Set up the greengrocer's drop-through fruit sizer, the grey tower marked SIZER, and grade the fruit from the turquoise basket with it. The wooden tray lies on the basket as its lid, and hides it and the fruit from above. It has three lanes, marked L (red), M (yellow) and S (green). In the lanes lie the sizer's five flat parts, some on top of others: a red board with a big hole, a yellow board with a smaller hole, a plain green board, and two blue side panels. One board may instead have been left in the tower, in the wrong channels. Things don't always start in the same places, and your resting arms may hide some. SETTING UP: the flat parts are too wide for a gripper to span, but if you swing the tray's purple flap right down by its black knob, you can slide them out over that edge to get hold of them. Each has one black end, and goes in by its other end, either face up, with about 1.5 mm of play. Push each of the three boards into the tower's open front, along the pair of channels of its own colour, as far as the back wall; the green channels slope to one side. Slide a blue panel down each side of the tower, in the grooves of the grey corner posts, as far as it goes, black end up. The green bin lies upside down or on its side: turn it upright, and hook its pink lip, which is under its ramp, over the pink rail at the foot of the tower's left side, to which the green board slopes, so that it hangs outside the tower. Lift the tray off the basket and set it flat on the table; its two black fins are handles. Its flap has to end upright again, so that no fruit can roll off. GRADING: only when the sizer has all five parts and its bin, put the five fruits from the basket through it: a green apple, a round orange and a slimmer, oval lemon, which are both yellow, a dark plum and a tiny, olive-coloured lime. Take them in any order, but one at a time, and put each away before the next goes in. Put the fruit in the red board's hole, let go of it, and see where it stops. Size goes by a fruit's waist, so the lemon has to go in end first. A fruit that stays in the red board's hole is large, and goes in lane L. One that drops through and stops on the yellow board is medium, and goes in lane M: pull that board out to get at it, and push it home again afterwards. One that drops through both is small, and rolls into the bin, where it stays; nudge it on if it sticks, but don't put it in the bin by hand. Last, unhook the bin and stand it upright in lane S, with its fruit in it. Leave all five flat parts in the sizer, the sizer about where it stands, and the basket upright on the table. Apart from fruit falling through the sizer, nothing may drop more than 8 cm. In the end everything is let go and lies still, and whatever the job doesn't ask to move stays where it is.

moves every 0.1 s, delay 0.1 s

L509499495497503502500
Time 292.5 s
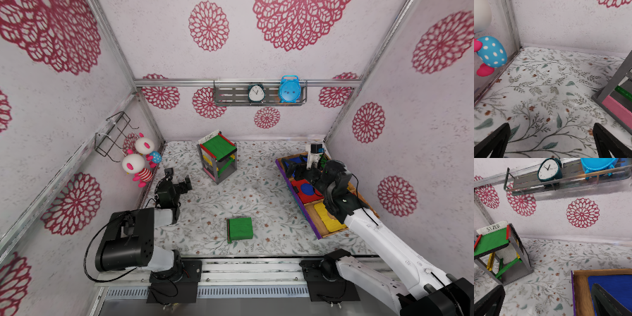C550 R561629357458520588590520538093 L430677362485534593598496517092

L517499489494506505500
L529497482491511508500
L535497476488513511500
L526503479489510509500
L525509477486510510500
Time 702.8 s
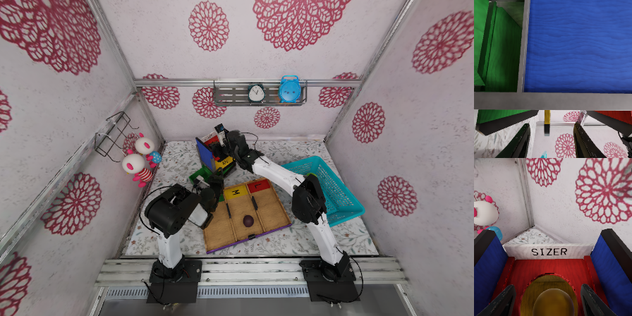C550 R477641392433529569572499570070 L485668367518499598499400499048

R500498500 L501504512499501502500
L501505509
L500505506
R500498500 L500503504
L499502503
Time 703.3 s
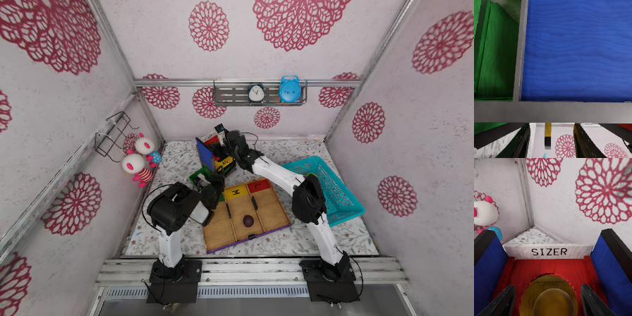C550 R477641392433529569572499570070 L486668369519499598499400499048

L499502503
L499502503
R499498499 L499502503
R499498499 L500501502
hold
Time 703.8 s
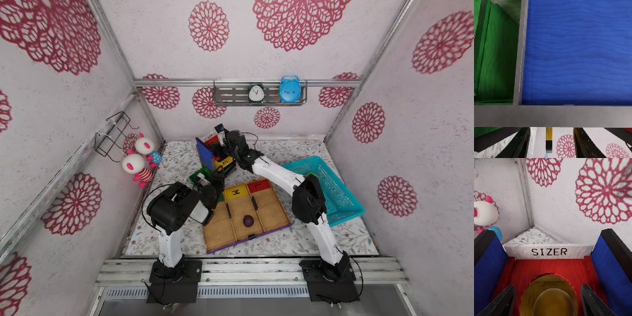C550 R477641392433529569572499570070 L486668370519500598500400500048

hold
hold
hold
hold
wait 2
L500499500501500499460
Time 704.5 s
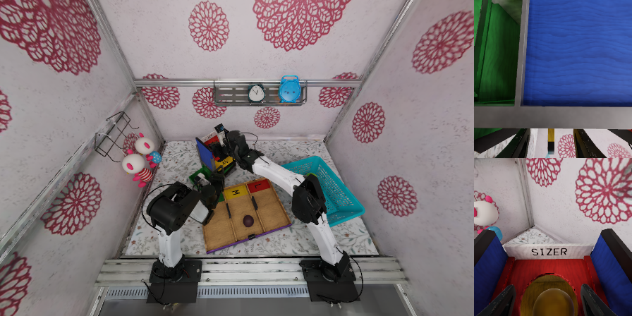C550 R477641392433529569572499570070 L486669370519500598501400500048

L499499500500500499460
L500499500501500499469
L500499500501500499490
L500500500500500500494
L500500500500500500494
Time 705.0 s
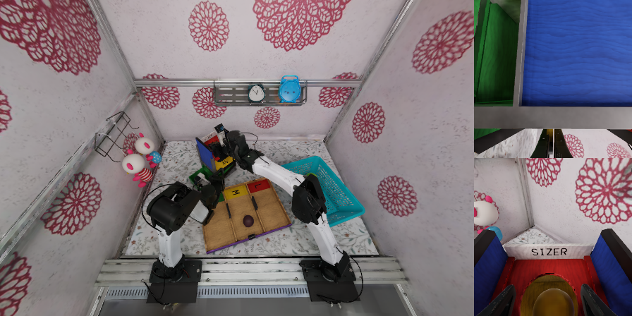C550 R477641392433529569572499570070 L486669370520500598501400500006

L500500500500500500494
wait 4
R502486498501500501500 L501501494500499500507
R505472495503500503500 L503501488
R507458493505500505500 L506497484501499499500
R509449491506500506500 L507494482502499498500
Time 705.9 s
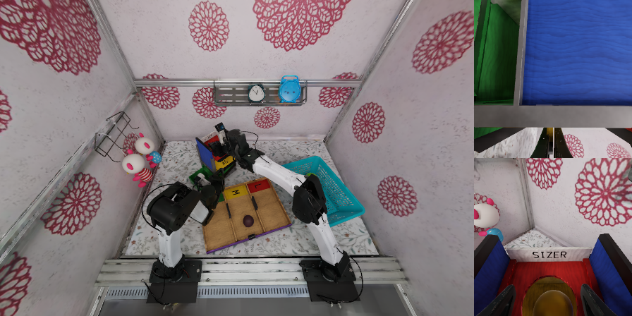C550 R477638392433528569572499570070 L486669370519500598501400499006

R507460493505500505500 L506493485
R514480486500500500500 L506491484502499498500
R522499478495500496500 L507488483502498498500
R521512479493500494500 L506488484502499498500
R524518476494500494500 L505488485502498497500
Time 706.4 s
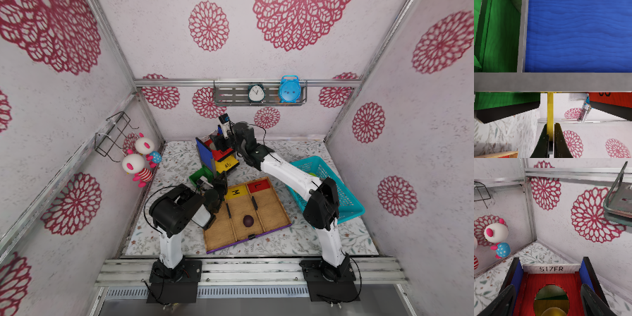C550 R482622386432521570572499570070 L490669365520499598500400499006

R525522475495499496500 L505489486502498497500
R528530471495499495500 L507490484502498497500
R518521481498499498500 L504489487502499497500
R518515482499498499500 L504489488503499497500
R520515480499497499500 L504489487503499497500
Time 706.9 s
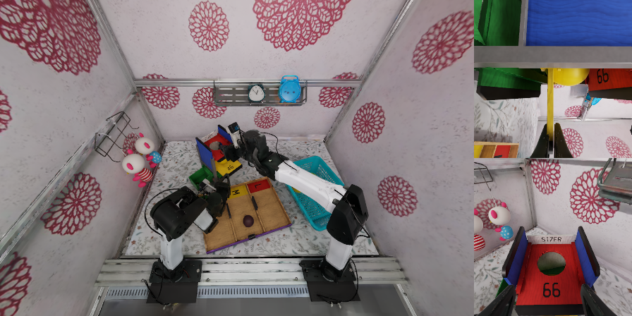C550 R492626375433529569572499570070 L493669361520499598501400499006

R527523474498497497500 L506489485502498497500
R520517483499497498500 L504489488502499497500
R518523490498493496517 L504489488502498497500
R517534494496488494517 L505490487502499497500
R518545494494487491509 L506490486502499497500
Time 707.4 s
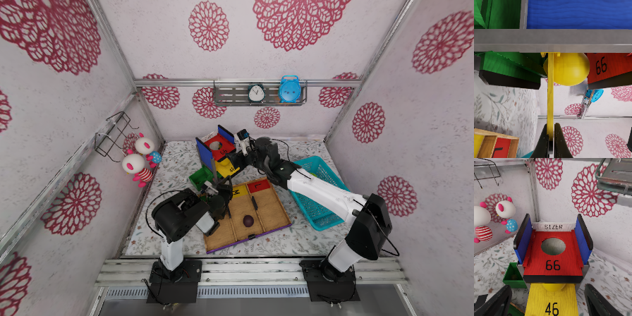C550 R501629367431531566569500572082 L496668358520499598501400499006

R515553494493485490500 L507490484502499497500
R509553493493483490500 L507489484502498497500
R507553492493483490500 L506489485502498497500
R502553495494487492500 L505492489502498497500
R497555497494490493500 L503494492501499498500
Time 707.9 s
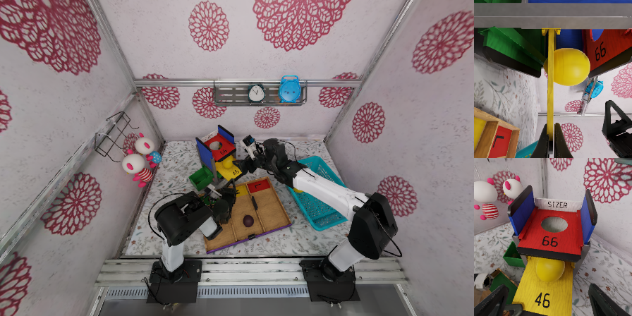C550 R507638366426538555559498580087 L500669354520499598501400499006

R494556500494493494500 L503495494
R494553503495495495500 L504496495
R495547503496496496500 L505497495500499499500
R496540502496497497500 L505498496
R496538502497497497500 L505499497
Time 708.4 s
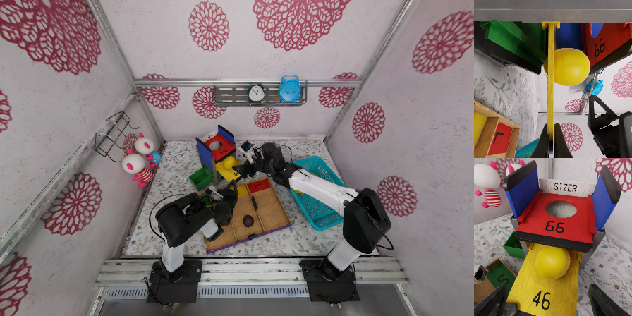C550 R506647366424542550554499584087 L501669353520499598501400499006

R496538501496497497500 L504499498
R496540501496497496500 L504500498
R496542501496497496500 L505500497499500499500
R497539500496497496500 L504500497
R498537499496498496500 L504500497
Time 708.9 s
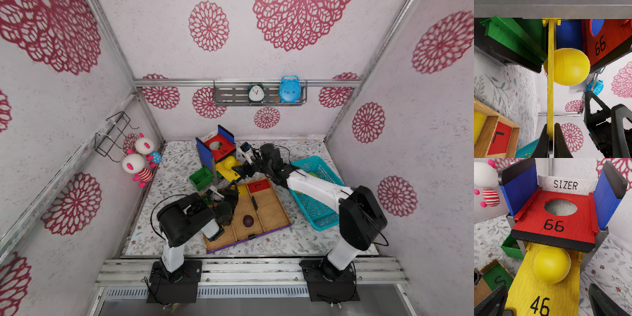C550 R505650367424542550554498584087 L502669352519499598501400499006

R499533499496498496500 L503500497
R500532499496498496500 L503500497
R500533499496498496500 L503500497
R500533499496498496500 L503500497
R500529498496498497500 L502500498
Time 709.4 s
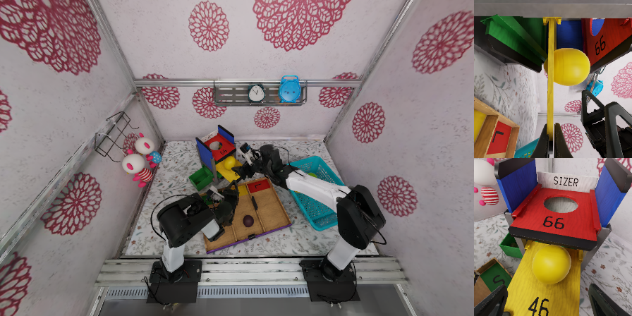C550 R505653367424543549554498584087 L503669352518500598500400500006

R500519498497498498500
R499505499
R498496500
R499496500
R499496500
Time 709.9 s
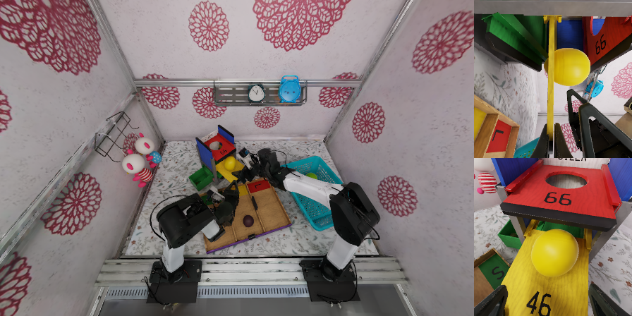C550 R505660367424546546552500586087 L503669352518500598500400500006

R500497501
R500497501
R500497501
R500497500
R500498500
R500498500
R500498500
R500498501
R500498501
R500498500
R500498500
R500498500
R500498500
R493501506
R486504512
R482508516
R483516515
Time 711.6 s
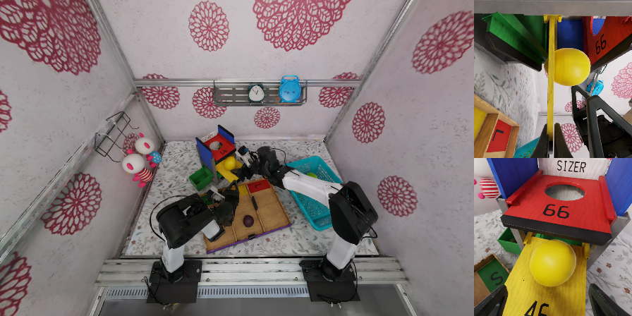C550 R503657368423544547552499586087 L503669352518500598500400500006

R486519511498502498500
R491515508498502499500
R493511507
R494510508
R493511509
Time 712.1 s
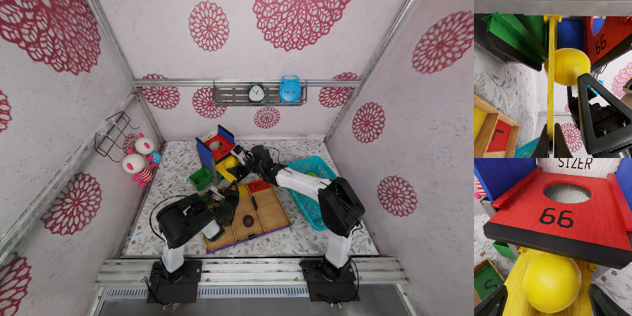C550 R498660372423545546551499586087 L503669352518500598500400500006

R492513508
R492513508498502499500
R492512508
R494511506498502499500
R497512504498503499500
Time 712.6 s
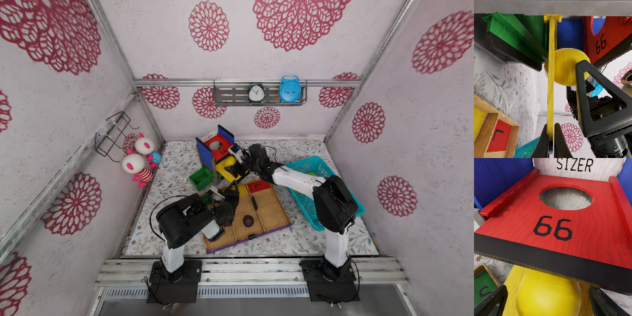C550 R495660375423544546551499586087 L503669352518500598500400500006

R499513502498503499500
R500513502498502498500
R500513502498502499500
R500513502498502499500
R500511502498502499500
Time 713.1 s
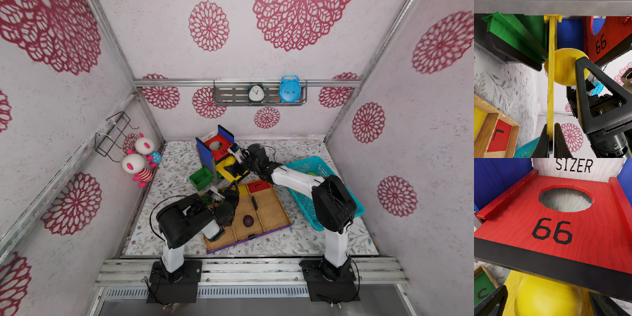C550 R494661375423544547551498586087 L503669352518500598500400500006

R500508500
R500504500
hold
hold
R501501499500500500495
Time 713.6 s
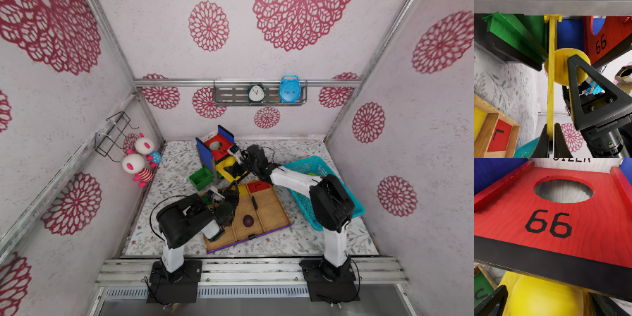C550 R494663376424545547553499585087 L503669352518500598500400500006

R501502499499500499495
R501502499499500499494
R501502499499500499494
R501502499499500499494
R501502499499500499494
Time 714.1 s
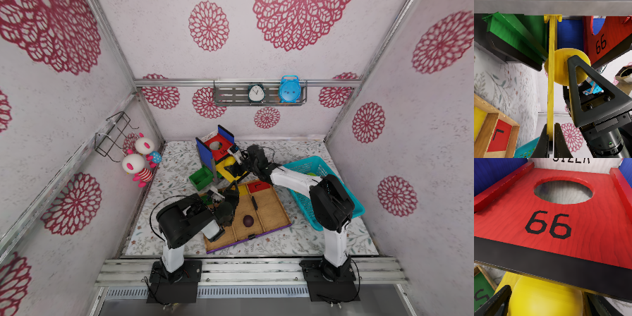C550 R494663376424545547553499585077 L503669352518500598500400500006

R501502499499500499494
R501502499499500500494
R500501499500500500494
R500501499500500500494
R501501500500500500494
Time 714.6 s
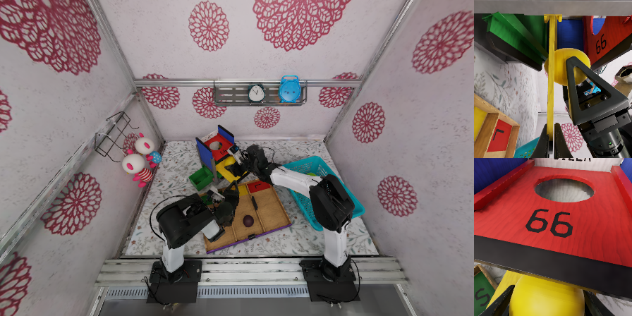C550 R494663376424545547553499585067 L503669352518500598500400500006

R501501500500500500494
R501501500500500500494
R501501500500500500494
R501500500500500500494
R500500500500500500494
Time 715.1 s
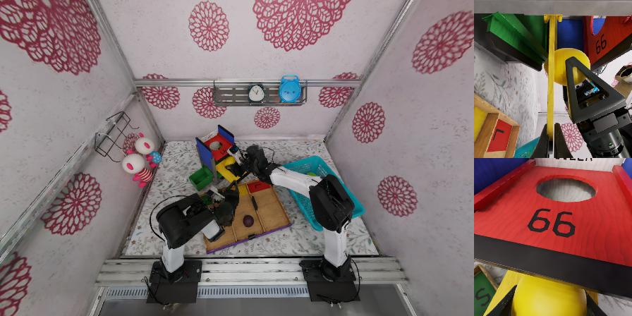C550 R494663375424545547552499585058 L503669352518500598500400500006

R500500499500500500494
R500500499500500500495
R500500500500500500495
R501500500500500500507
hold
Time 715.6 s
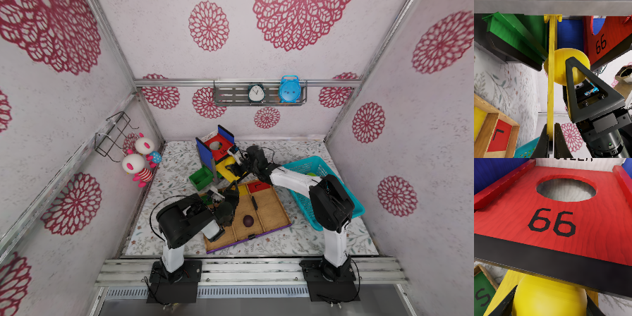C550 R494663375424545547552499585055 L503669352518500598500400500006

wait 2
R502496497
R504492495
R507489493
R509485491
R516479487
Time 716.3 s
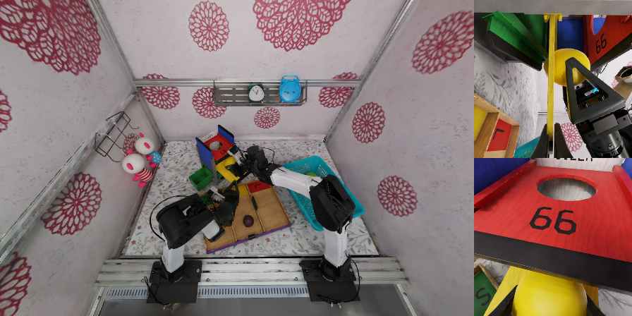C550 R494663375424545547552499585055 L503669352519500598500400500006

R523475484
R530471478498500499500
R533469475497500499500
R523473482
R519470478499501501500
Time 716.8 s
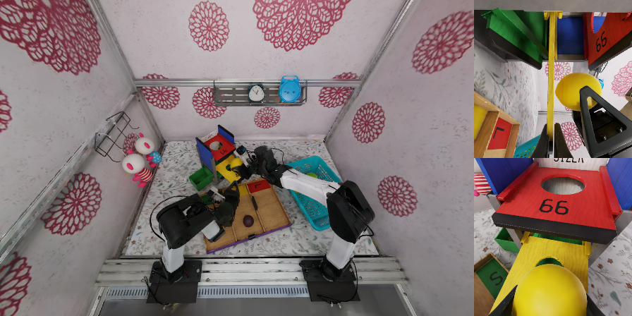C550 R503659369426548547554501584055 L504669351519500598500400500006

R518471472498502501500
R521471465496503500500
R523468463497504500500
R524469464497505500500
R524476461496505500500
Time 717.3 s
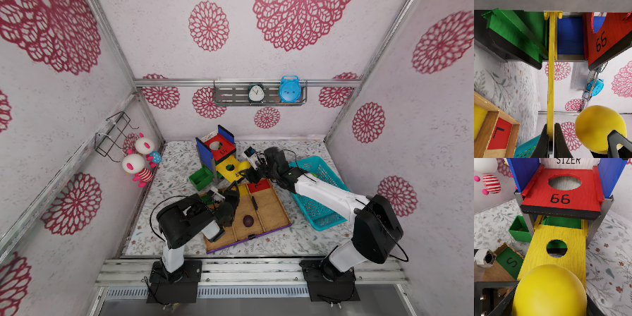C550 R512651357428552547557504582055 L504669351519500598500400500006

R518484472496505500500
R519489473496505499500 L497500503
R522492472496506499500 L495500505
R527493465495507498500 L494499507
R520489473497505500500 L495499506
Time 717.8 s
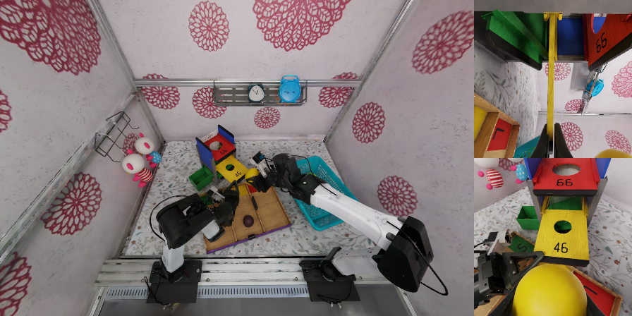C550 R521649344433557547562508578055 L503669352519500598500400500006

R518492474495509499500 L494500507
R519503472492513496500 L493499508501500500500
R517508475492512496500 L493499507
R510512483491516495500 L493499508
R502516494491520494500 L493499508
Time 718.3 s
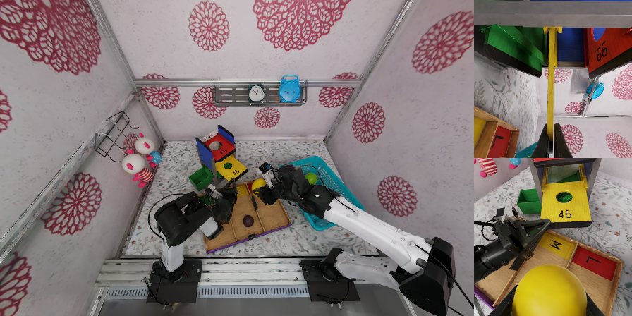C550 R527650333440565548569512571055 L501669355519500598500400500006

R489523502491523492500 L492499510
R481526511492524492500 L492499510
R484513516496521495500 L495500508
R482508516501521497500 L496500507
R478506515503520497500 L496500508
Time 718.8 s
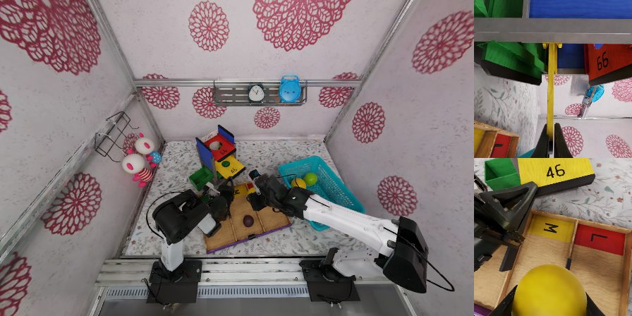C550 R522665331461578548584509553055 L498669357519500598500400500006

R471510513504520496500 L496500509
R473518512505519496500 L495500510
R479522510506518497500 L495500511
R487512510507515499500 L496500510
R488508512508511502500 L496501510
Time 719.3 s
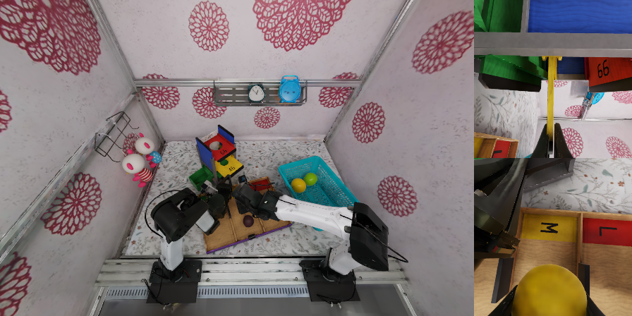C550 R513675331477581553592501539055 L495669360519500598500400500006

R487506513508509504500 L495501511
R488511512508507504500 L493502512500501501500
R491520509506505503500 L492503512
R495515507504503502500 L496503509
R496513507504502502500 L497503508
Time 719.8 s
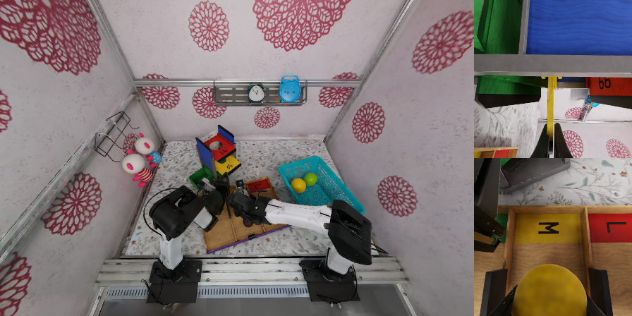C550 R511685332483580558595499530055 L492669364519500598500400500006

R494509508505502503500 L498504508
R495510507504502502500 L497504508
R496511506504502501500 L497504507
R496504506504502501500 L496504508
R496499506504502501500 L495504509
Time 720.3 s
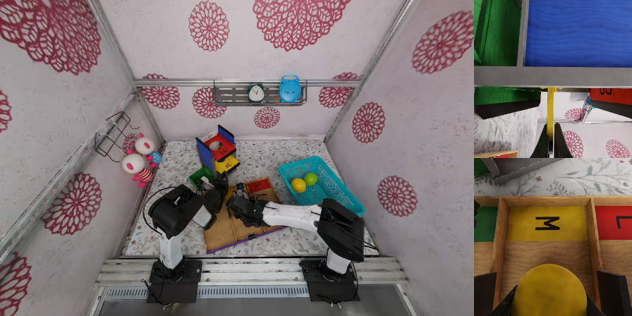C550 R510692333482579558595499530055 L490669365520500598500400500006

R496496505504502502500 L495504510
R497496505503501501500 L495503508
R497496505503501501500 L495502507
R498497504503501500500 L494500506500500500500
R498497504503501500500 L495500505
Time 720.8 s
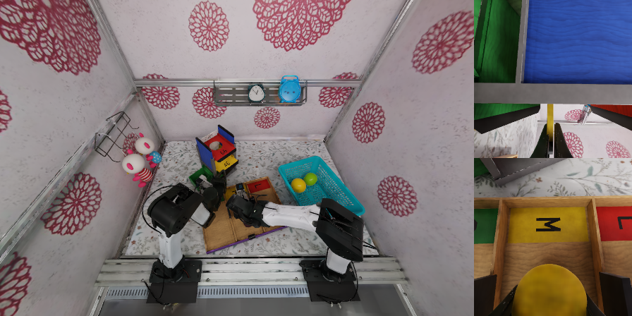C550 R510692333482578559596500529055 L488669367520500598500400500006

R498498503 L497501504
R498498502 L498501503
R498498501 L498501503
R498497501 L498501503
R498498501 L498500503
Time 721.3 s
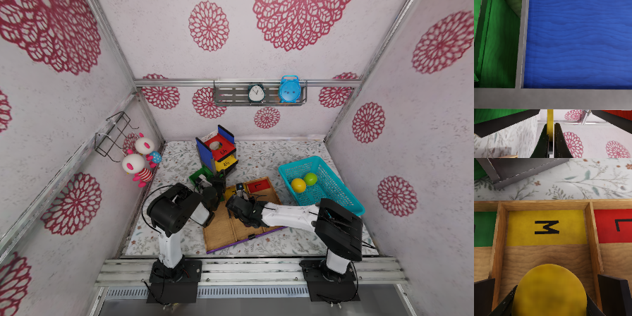C550 R510692334483577561596499528055 L488669368520500598500400500006

R498498501 L498500503
R498498501 L499501502
R498498501
hold
hold
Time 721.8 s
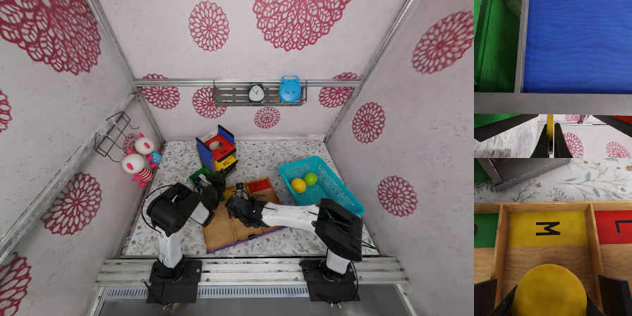C550 R509691334482577561596499528055 L487669369520500598500400500006

hold
hold
L498500502
L496500504
L494500506500499500500
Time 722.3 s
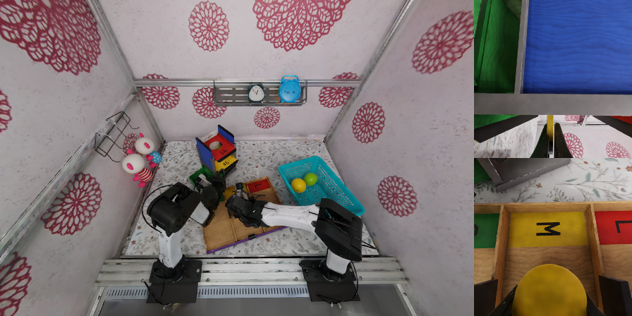C550 R509691334482577561596499528055 L487669369520500598500400500006

L493500506
L494500506
L495500504
L496499504
L496500503
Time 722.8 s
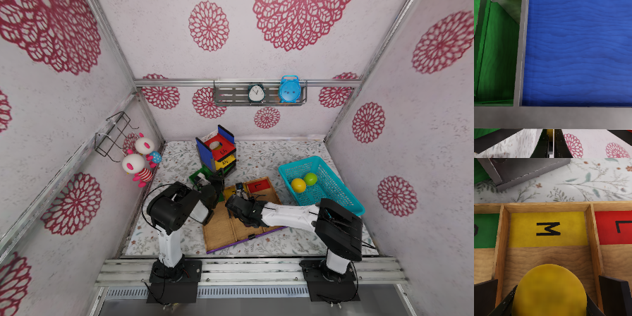C550 R509691334482577562596499528055 L486669370520500598500400500006

L495500503
L495500503
L496499503
L495499503
L495500503
R500500499500500500519 L495500503500499501540
R500500499500500500519 L495500503500499501540
R500500499500500500511 L497500502500499501526
hold
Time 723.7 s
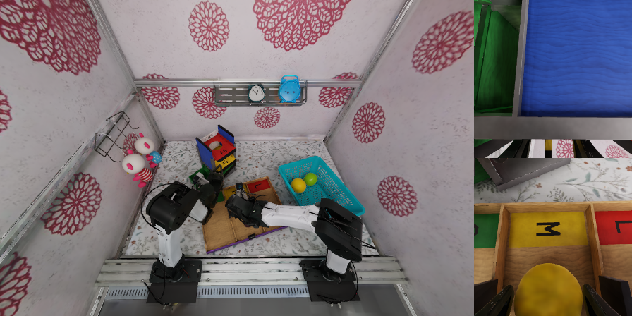C550 R509691334482577561596499528074 L484668371518499598500400499046

L503501499
L503501499
L502500499
L502500499
hold
hold
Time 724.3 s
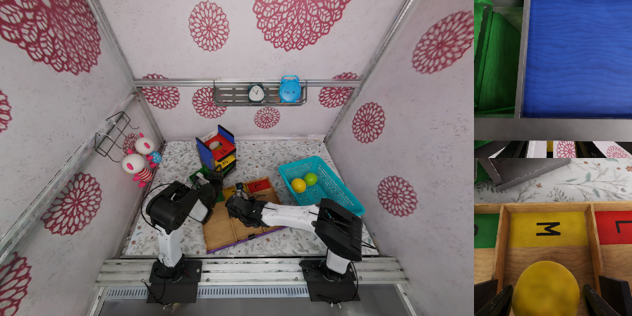C550 R509691334482577561596499528074 L484669371518500598500400500048

R499487500501500502500
R498474501502500505500
R500461498502500505500 L502496493501501499500
R501448494502500505500 L503492487502502498500
R503441491501500503500 L500492478
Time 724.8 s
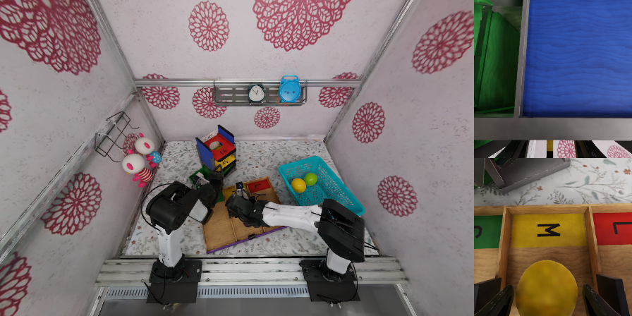C550 R509687334481576562596500529074 L484669371519500598501400500048

R505443488 L496490472
R512450490499500497519 L496483470503501499500
R519456493497499494519 L497479471504502501500
R532468501498495492510 L501477474505504505500
R543478507499490492500 L503482476505505510500
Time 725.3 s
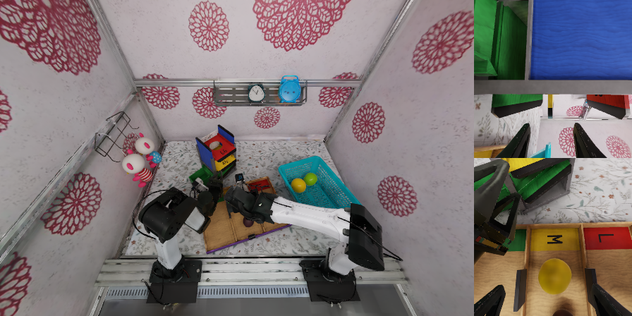C550 R508668332479575562595502530092 L485667361523501597503400500048

R548487510499488493500 L505488479503506512500
R548494511499486493500 L507492479502507514500
R542496510499483493500 L509493478501508515500
R540497511500480494500 L511496477501509516500
R525495507501484497500 L507500482500507512500
